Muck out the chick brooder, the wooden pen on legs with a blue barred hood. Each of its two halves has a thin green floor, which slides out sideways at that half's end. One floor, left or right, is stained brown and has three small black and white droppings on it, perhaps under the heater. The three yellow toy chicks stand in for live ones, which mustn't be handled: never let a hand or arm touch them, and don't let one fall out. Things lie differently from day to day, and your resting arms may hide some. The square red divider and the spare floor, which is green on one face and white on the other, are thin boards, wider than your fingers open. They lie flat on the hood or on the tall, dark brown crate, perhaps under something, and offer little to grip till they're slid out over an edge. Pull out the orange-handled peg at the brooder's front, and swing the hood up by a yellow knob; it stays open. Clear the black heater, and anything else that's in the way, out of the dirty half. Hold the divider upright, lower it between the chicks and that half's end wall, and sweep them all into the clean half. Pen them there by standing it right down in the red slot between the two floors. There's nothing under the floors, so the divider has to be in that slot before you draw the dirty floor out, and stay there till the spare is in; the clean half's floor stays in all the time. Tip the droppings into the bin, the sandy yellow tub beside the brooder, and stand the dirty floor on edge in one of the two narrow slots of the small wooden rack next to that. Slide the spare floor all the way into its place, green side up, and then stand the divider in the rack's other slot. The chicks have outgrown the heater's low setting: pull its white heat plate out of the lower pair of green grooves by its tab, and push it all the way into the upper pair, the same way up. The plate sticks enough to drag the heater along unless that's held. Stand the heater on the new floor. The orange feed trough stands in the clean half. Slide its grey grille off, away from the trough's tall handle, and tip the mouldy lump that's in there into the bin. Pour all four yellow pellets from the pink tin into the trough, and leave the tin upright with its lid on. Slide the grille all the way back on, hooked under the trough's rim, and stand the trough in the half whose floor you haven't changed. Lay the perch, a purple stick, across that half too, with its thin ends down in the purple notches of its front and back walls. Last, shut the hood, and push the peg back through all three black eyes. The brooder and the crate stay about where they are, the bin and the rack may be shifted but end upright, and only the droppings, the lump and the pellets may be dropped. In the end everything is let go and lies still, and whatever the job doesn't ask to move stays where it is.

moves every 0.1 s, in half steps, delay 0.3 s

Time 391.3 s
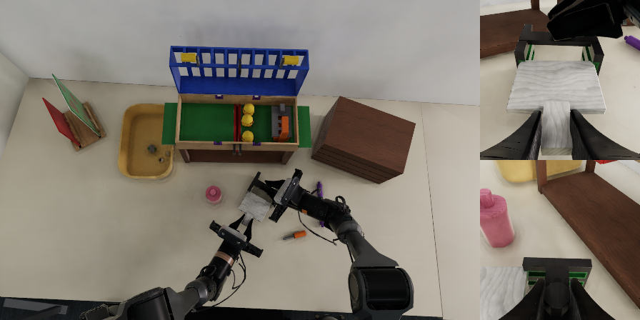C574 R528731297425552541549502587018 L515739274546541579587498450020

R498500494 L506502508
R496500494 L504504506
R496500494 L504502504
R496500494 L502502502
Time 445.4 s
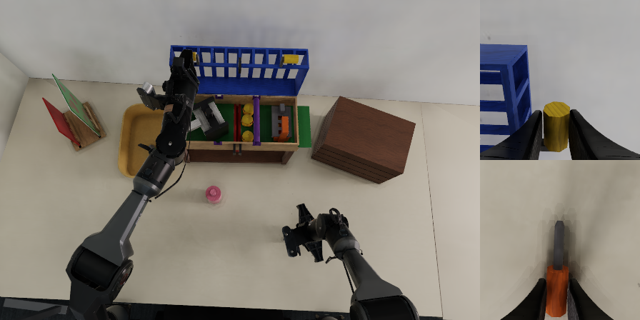C574 R557749263489599495474502596016 L479657357511505599499400505019

R500474502500500500505 L500500470498500500495
R500450502 L501504440494500500505
R500444502 L496506434494500498500
R493452512508500502500 L498514428494498498500
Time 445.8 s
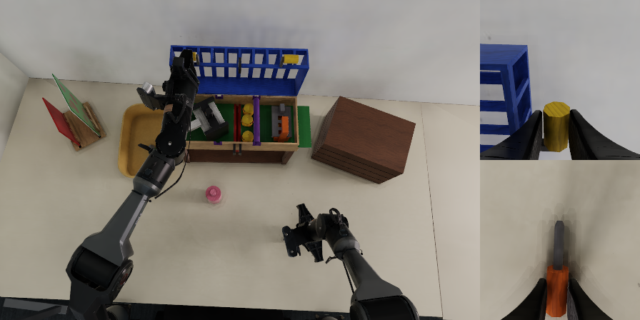C574 R557749263489599495474502596015 L479657357511505599500400505019

R487466525516500503500 L500520422494498498500
R485476527518500503500 L498520430494498500500
R482478535524500505500 L498528430494498500500
R478478541528502504500 L500536430494498500500
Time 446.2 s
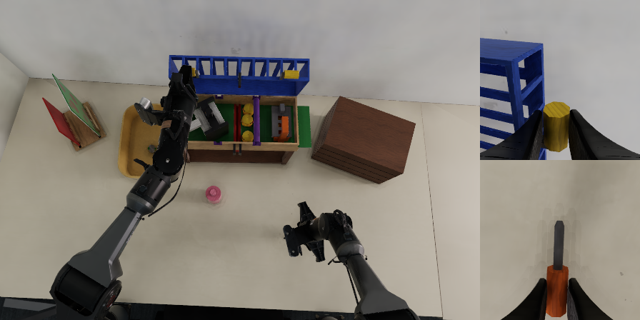C574 R556742264488599497473500596015 L479658346513509599500400509019

R482482535524502505500 L501534438
R482482533522502505500 L501542440496498500500
R482480535522502505500 L501552440494498500500
R484482531520502505500 L501548448
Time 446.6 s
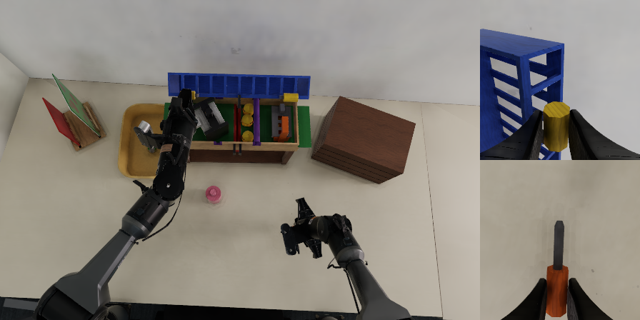C574 R553739269486599509473488595015 L479663334513514598500401514019

R484480533522502505500 L501556452496498498500
R482480535524502505500 L501564452494498498500
R484480533522502503500 L502560458
R484480533522502503500 L502568464494498500500
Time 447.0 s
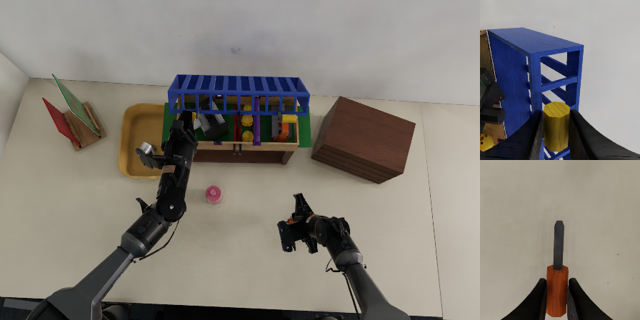C574 R550737274484597520474477594015 L479670325512518598500402518019

R484478535522504505500 L502576468494498498500
R488480531520504505500 L502570472
R486476535522506505500 L503576480494500500500
R482474539524504505500 L503580486494500500500
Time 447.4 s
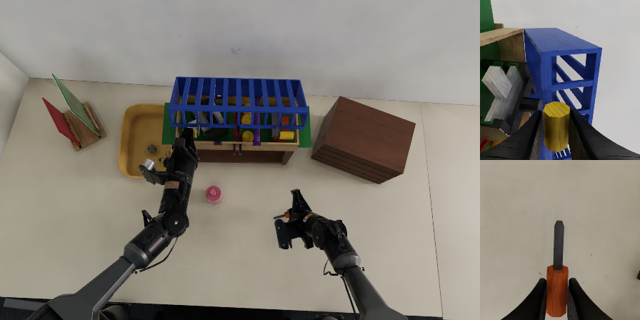C574 R548735279483594531474466590015 L478680318512521597500402521019

R473464556534506508500 L504578492
R466456568545508510500 L504576498494500500500
R473464554534508508500 L502554502
R471460554537508510500 L504530504
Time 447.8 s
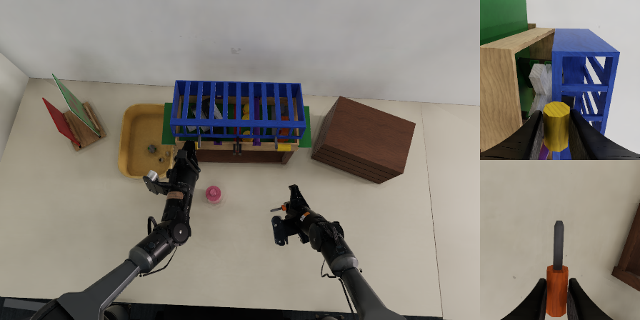C574 R545732284481589542476455586016 L478690314512524596500403525019

R465460558539506510500 L504508506
R459454562545506512500 L504504506
R455452563545506514500 L504504506
R455452557545506516500 L504504506
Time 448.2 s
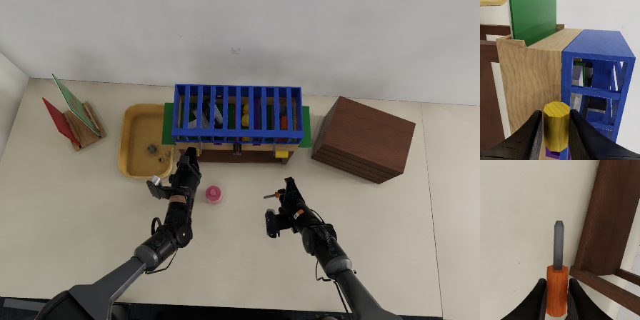C574 R540726293479577560482437575016 L478699313512528595500404528019

R455454551543506518500 L504504506
R456452542543506518500 L504504506
R458452536543506518500 L504504506
R466450530543508516500 L504504506
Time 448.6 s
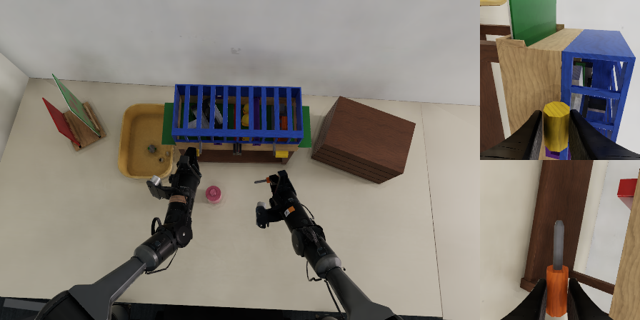C574 R532719302476559577488419558016 L478699313512528595500404528019

R471450526541510516500 L504504506
R483450519541514512500 L504504506
R493450512543516510500 L504504506
R509450512542520504500 L504504506
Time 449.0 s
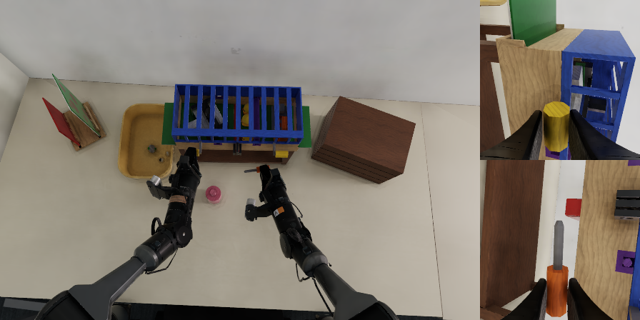C574 R525712307474537589495407537016 L478699313512528595500404528019

R519454513538522500500 L504504506
R517464511528518498500 L504504506
R513478517518514499500 L504504506
R505484522510508501500 L504504506
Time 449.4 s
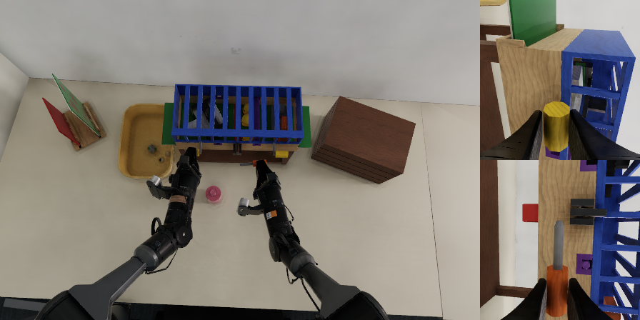C574 R523704309480516597501401516016 L478699313512528595500404528019

R499486526506504502500 L504504506
R497484526506502502500 L504504506
R499488526506502502500 L504504506
R501492526 L504504506
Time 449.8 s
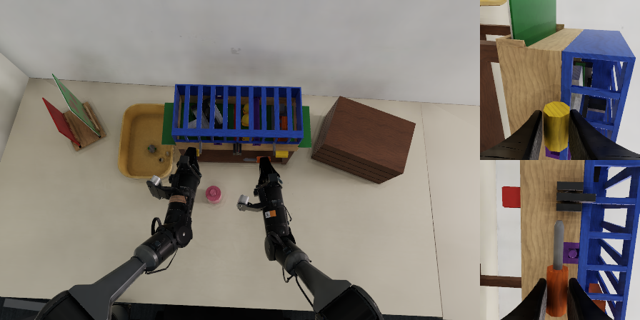C574 R525702311487508599500400508016 L478699313512528595500404528019

R501492526 L504504506
R499490520 L504504506
R499492512 L504504506
R496494508 L504504506
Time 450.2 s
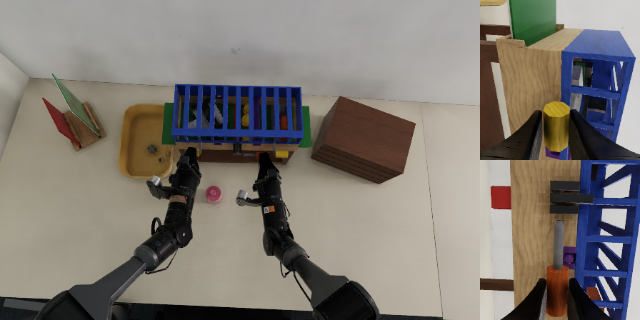C574 R525702314488506599501400506016 L478699313512528595500404528019

R496496508 L504504506
R496496508 L504504506
R498496508 L504504506
R498496506 L504504506
R498498504 L504504506
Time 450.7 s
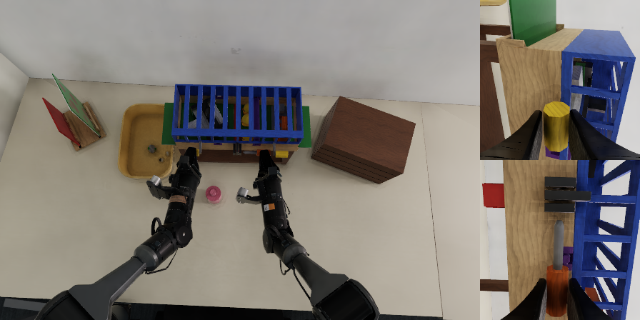C574 R525701315489505599501400506016 L478699313512528595500404528019

R498498502 L504504506
L504504506
L504504506
L504504506
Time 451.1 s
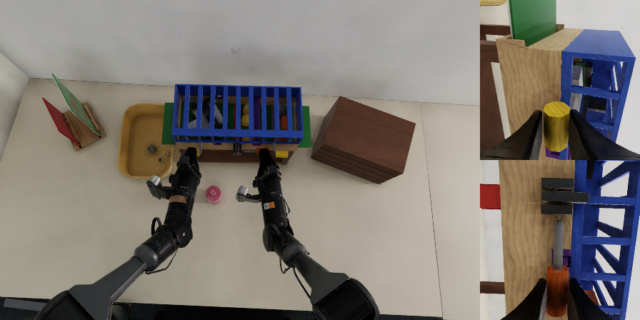C574 R525701316488505599501400505016 L478699313512528595500404528019

L504504506
R502500500500504500500 L504504506
R502502498500506500500 L504504506
L504504506
L504504506
R490500499 L504504506
R482498499 L504504506
R484496499 L504504506
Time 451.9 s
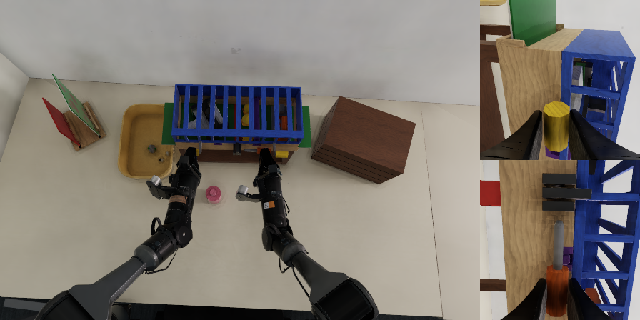C574 R525701316490506599501400506016 L478699313512528595500404528019

R486498499 L504504506
R486498499 L504504506
R488498499 L504504506
R488498499 L504504506
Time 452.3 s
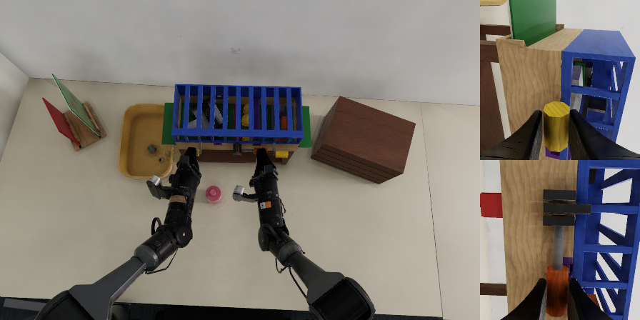C574 R523701316490506599501400506016 L478699313512528595500404528019

R486498499 L504504506
R488498501 L504504506
R494498500 L504504506
L504504506
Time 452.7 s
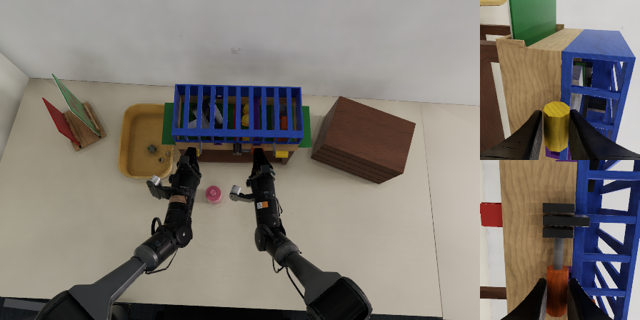C574 R521701316490505599501400506016 L478699313512528595500404528019

L504504506
L504504506
L504504506
L504504506
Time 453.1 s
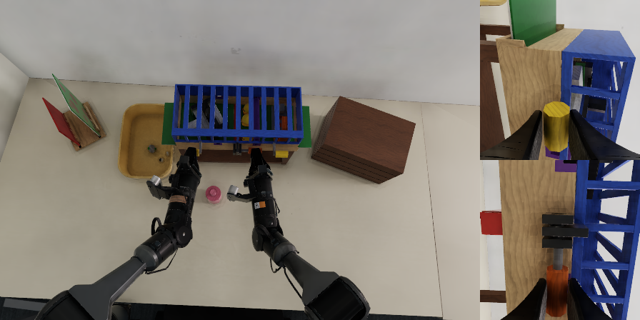C574 R519701316490505599501400505016 L478699313512528595500404528019

L504504506
L504504506
L504504506
L504504506
L504504506
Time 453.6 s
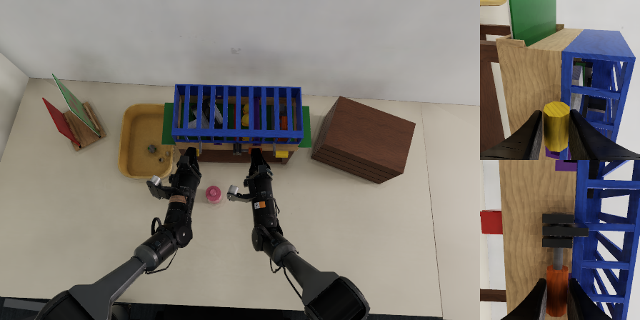C574 R520701316491505599501400505016 L478699313512528595500404528019

L504504506
L504504506
R492500500 L504504506
R484500501 L504504506
R480498501 L504504506
R486498501 L504504506
R484498501 L504504506
R478498501 L504504506
R472498502 L504504506
R470498502 L504504506
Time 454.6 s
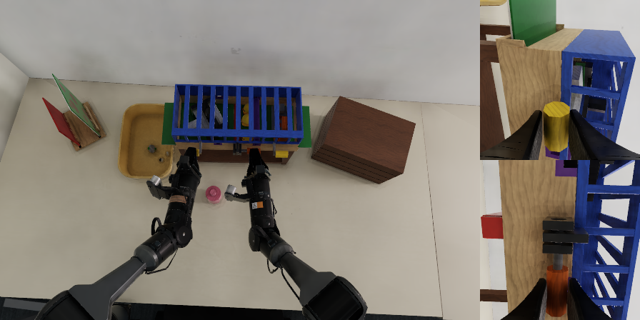C574 R519701316492506600501400506016 L478699313512528595500404528019

R472498502 L504504506
R488500501 L504504506
R494500500 L504504506
R494500502 L504504506
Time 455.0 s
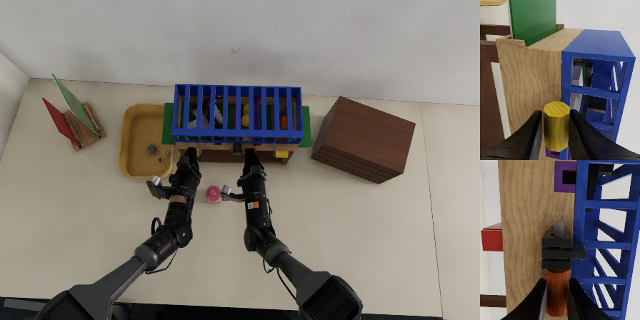C574 R515701316492505600501400505016 L478699313512528595500404528019

R494500500 L504504506
R494500500 L504504506
R496500500 L504504506
L504504506
L504504506
L504504506
L504504506
L504504506
L504504506
R502500500 L504504506
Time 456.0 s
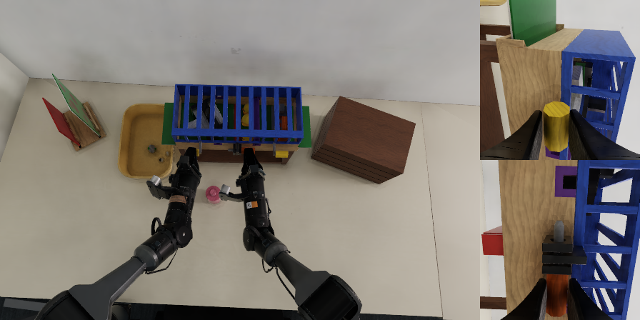C574 R515701316492505600501400505016 L478699313512528595500404528019

R504500500 L504504506
R504500500500500500515 L504504506502500500517
R502500500500500500515 L504504506502500500517
R502500498500500500509 L504502506502500500510
R506500498
R506500498 L498496502
R506500498 L498496500
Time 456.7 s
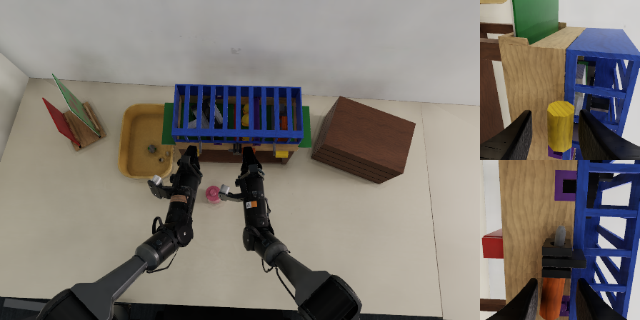C574 R514701316491505599500400505029 L479700314512528595500404529034

R510500467 L495492474
R513500439 L493488448
R514498433 L491488440
R537484440 L475484443
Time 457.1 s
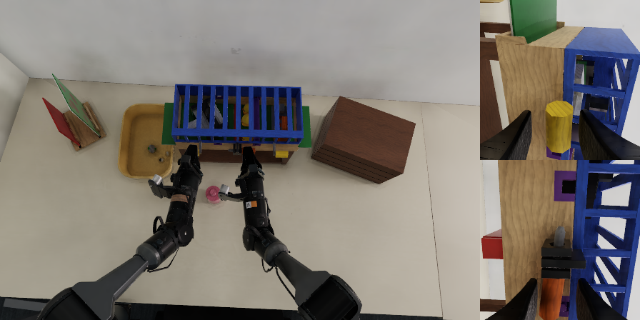C574 R515701315491506599500400506030 L479699314512527596500404527035

R561474449 L457480448
R574468456 L447480451
R580466462 L441480455
R582464465 L436482461
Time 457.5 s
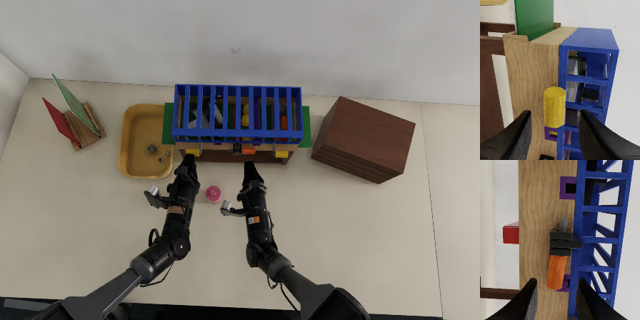C574 R516701305489507599499400507030 L477696306512526596499404526035

R580468470 L436486465494500502500
R559480479 L453494475494500502500
R547488481 L461498478494502502500
R541490484 L465502478494502502500
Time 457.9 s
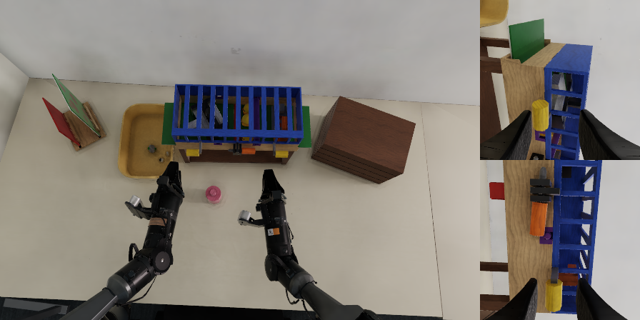C574 R529695299491505599501400505030 L468690300512524596499403525035

R541490484 L467502480494502502500
R535492486 L475502481494502504500
R529496488 L479502483496502502500
R526498491 L483506485
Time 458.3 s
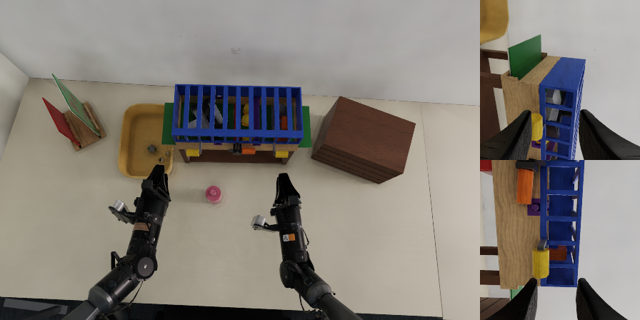C574 R536691296491504599501400504030 L461687297511525596498403525035

R524500491 L483508485
R522498491 L485506487494502502500
R522498491 L487506487494504502500
R522500493 L487506487496502502500
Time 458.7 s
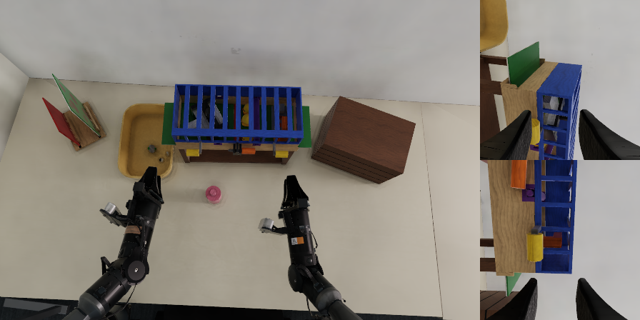C574 R540689294491504599501400504030 L457686296511525596498403525035

R518502495 L491510488
R512504495 L495510490
R508504498 L498510492
R508506498 L498510494
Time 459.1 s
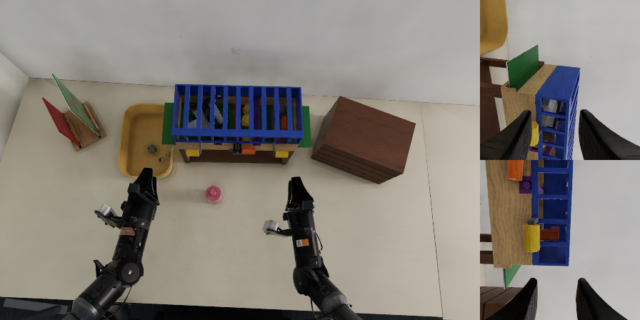C574 R543688293491504599501400504030 L456685295511525596499403525035

R508506498 L498512494
R508506498 L498510494
R506504498 L500510494
L500506496
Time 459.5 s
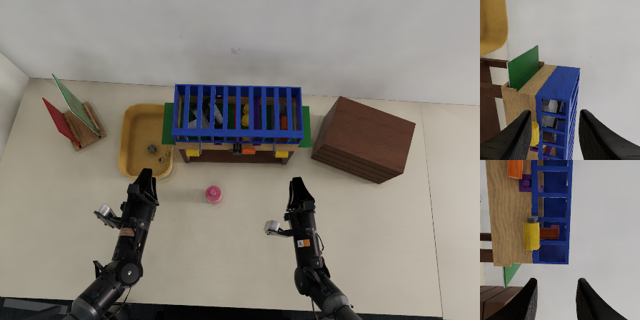C574 R543688293491504599501400504030 L455685295511525596499403525035

L500504498
hold
hold
hold
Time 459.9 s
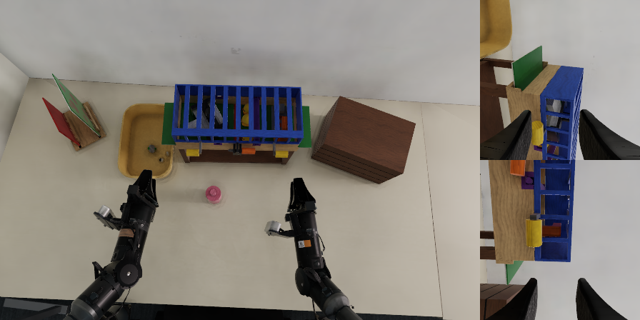C574 R544689293491505599501400505030 L455686294511526596500404527035

hold
hold
hold
hold
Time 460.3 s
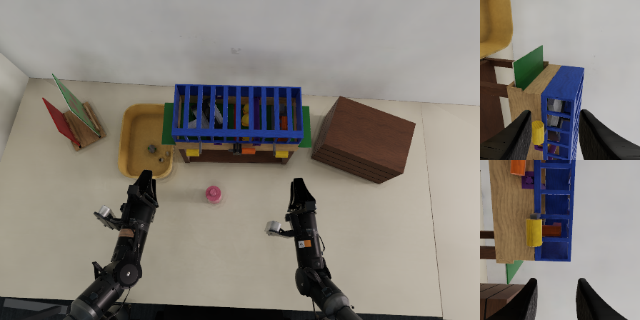C574 R544689293491505599501400505030 L455686294511527596500404527035

hold
hold
hold
hold
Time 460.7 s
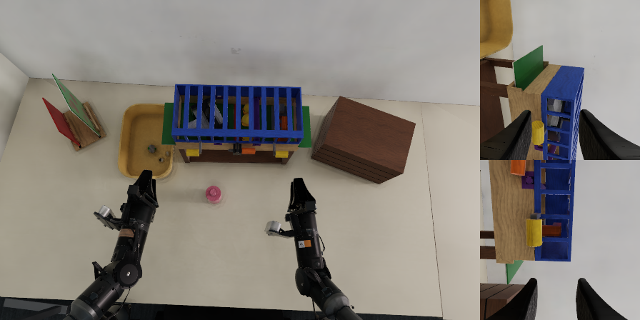C574 R544689293491505599501400505030 L455686294511527596500404527035

hold
hold
hold
hold
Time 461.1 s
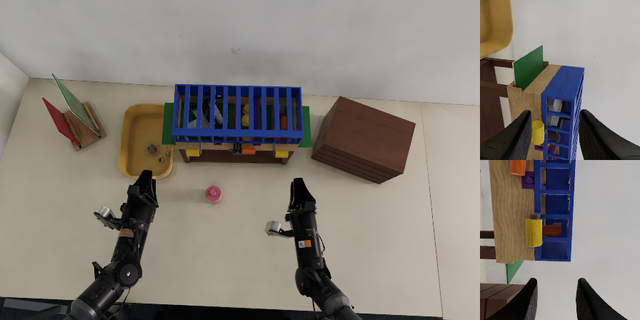C574 R544689293491505599501400505030 L455686294511527596500404527035

done
